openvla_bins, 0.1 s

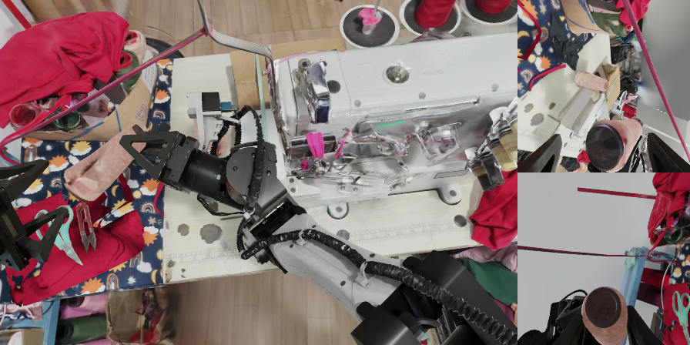R -173 -37 463, -93 -37 2, -5 17 98, 38. L -284 26 447, 36 -54 76, 4 -80 -60, 80. Camera 649, -1 -40 -92

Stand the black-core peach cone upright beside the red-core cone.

129 133 138 128 146 124 0 121 120 131 122 120 135 217
